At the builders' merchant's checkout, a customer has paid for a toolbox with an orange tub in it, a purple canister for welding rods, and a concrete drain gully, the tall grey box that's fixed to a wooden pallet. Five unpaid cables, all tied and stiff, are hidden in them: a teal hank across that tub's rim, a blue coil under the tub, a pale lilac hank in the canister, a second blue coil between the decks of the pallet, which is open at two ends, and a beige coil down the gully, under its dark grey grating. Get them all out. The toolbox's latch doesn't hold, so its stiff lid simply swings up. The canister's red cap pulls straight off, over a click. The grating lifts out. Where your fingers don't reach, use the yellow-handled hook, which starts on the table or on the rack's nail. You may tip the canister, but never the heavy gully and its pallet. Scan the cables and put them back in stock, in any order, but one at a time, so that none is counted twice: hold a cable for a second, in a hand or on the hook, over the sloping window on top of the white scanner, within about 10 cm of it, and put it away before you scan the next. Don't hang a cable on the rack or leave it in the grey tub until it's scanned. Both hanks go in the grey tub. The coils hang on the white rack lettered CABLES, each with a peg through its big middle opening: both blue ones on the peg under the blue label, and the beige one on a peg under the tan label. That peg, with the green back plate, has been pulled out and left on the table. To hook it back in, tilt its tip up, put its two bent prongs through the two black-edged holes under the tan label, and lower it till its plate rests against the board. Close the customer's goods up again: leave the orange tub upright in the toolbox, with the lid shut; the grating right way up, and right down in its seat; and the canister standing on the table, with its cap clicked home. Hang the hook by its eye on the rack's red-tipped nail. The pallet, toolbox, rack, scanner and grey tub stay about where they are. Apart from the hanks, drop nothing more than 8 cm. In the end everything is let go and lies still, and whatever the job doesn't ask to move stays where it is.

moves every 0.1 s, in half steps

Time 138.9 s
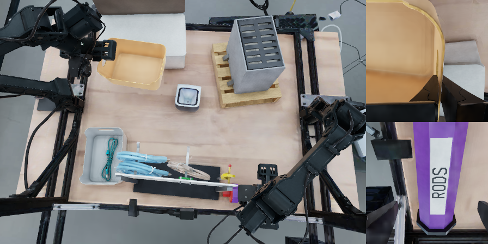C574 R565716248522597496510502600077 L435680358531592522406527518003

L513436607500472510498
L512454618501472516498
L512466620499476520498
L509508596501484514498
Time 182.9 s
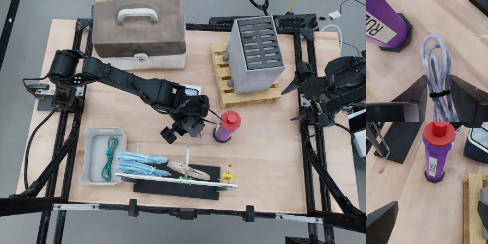C574 R571677310436575485478501598076 L505717304540590481430516431023

L485412567506464500490
L492432584508462500490
L497448594506464500490
L501468600506466500490
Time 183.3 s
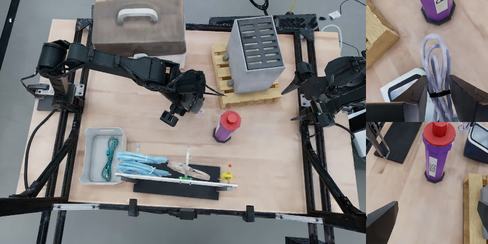C574 R571677310436575485478501598076 L504705321542591496449520416023

L503476602506468500490
L501512566504480500490
L501538530502492498490
L502532504
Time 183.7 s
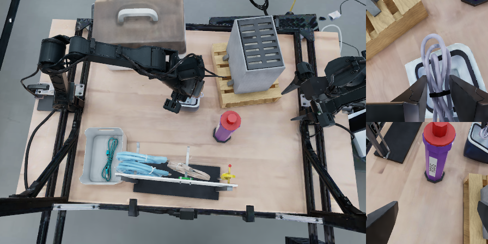C574 R571676310436575485478501598076 L504709332542591504460522411023

L502508502
L502494498
L502496498
L502494498
L502494500
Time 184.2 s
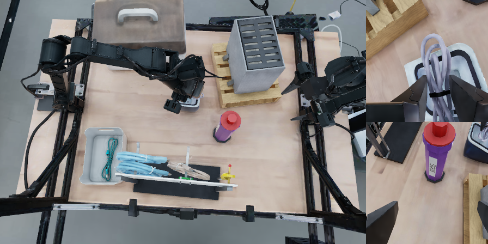C574 R571676310436575485478501598076 L504709332542591504460522411023

L502496498
hold
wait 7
L465482480492516504490
L430466457486530507490
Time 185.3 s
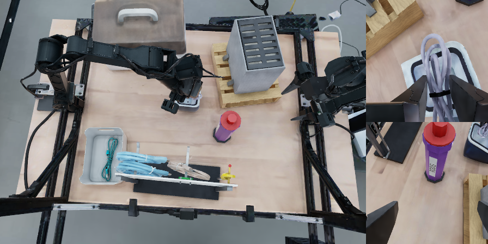C574 R571676310436575485478501598076 L500706330541591498454519413023

L397470441480542507490
L385488434478546507490
L379498434480546507490
L377498436482546505490
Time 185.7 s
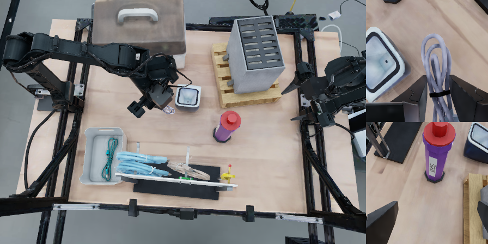C574 R571676310436575485478501598076 L480703319534591476432506427023

L379500436482546503490
L379502434484546503490
L381504432486548503490
L380504430484550501490
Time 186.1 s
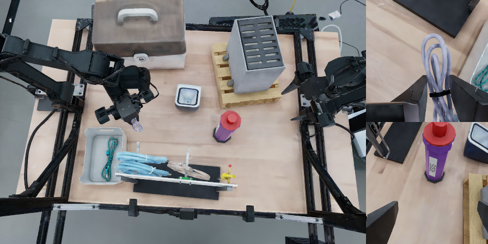C574 R571676310436575485478501598076 L453702305519587454410497456022

L386504421482554501490
L390504415480558501490
L397498409478562499490
L401496405476564499490
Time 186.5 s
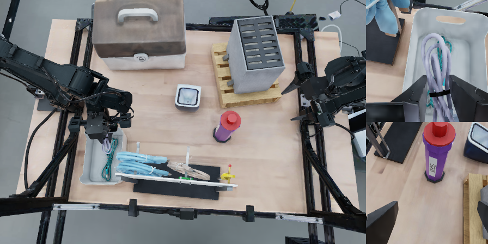C574 R571676310436575485478501598076 L431702289497579438400493496022

L437534437482542501490
L471576471490518500490
L494598492
L500596496
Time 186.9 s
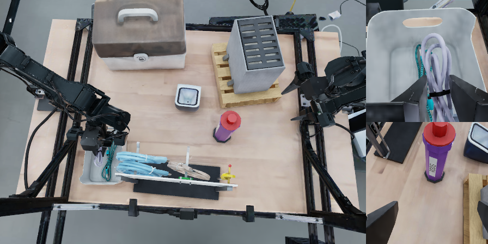C574 R571676310436575485478501598076 L425717283489575434401494510022

L500558500502500500520
L500518500500500500520
L500500500500500502517
hold
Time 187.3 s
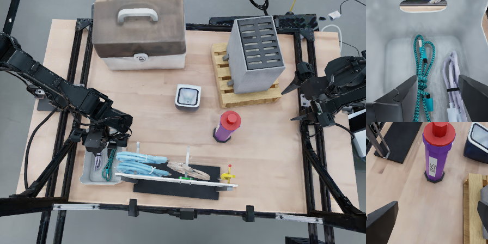C574 R571676310436575485478501598076 L425721284488575435401493510041

hold
hold
hold
hold
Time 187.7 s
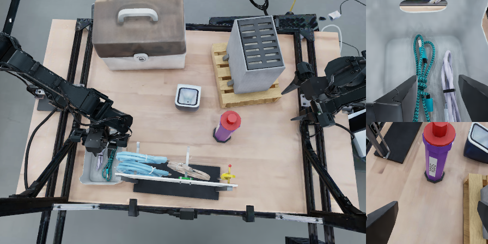C574 R571676310436575485478501598076 L425722284488575435401493510041

hold
hold
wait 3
L500460500
L498420500
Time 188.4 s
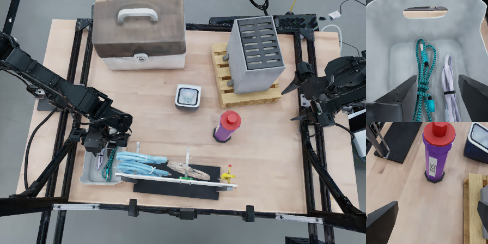C574 R571676310436575485478501598076 L426717283488575434401493510041

L498400508
L497406516500500498500
L500420544
L499434566
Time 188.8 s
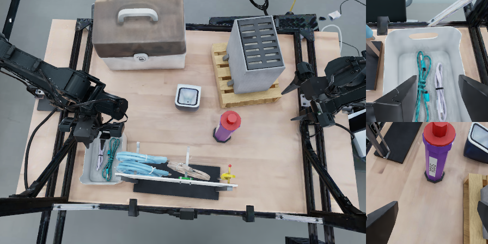C574 R571676310436575485478501598076 L426701287489575434401494510041

L498442578
L496444580502502500500
L498466546
L499488514
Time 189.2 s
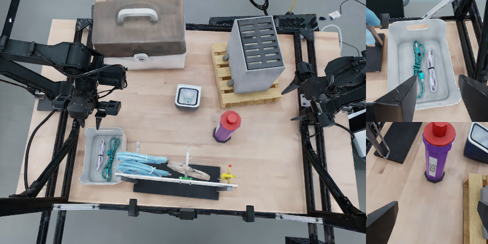C574 R571676310436575485478501598076 L425690301488575435401494512041

hold
hold
hold
hold
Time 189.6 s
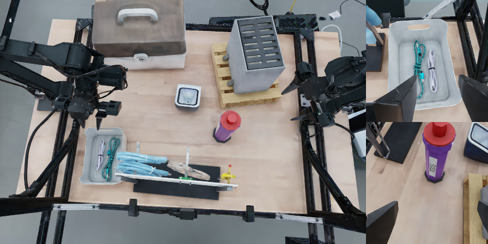C574 R571676310436575485478501598076 L425690301488575435401494511041

hold
hold
hold
hold
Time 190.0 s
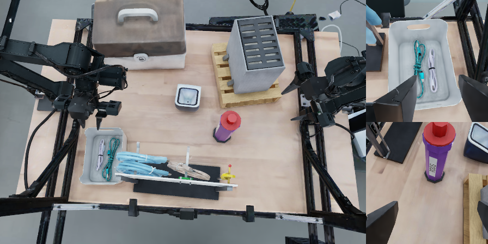C574 R571676310436575485478501598076 L425690301488575435401494511041

hold
hold
hold
hold
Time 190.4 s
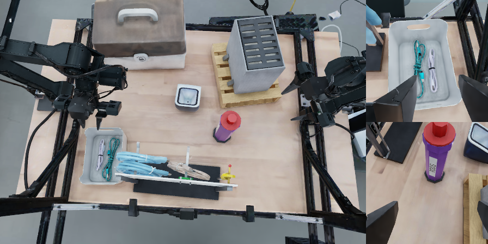C574 R571676310436575485478501598076 L425690301488575435401494511041

hold
hold
hold
hold
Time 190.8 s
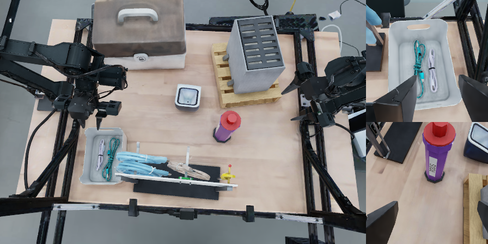C574 R571676310436575485478501598076 L425690301488575435401494511041

done
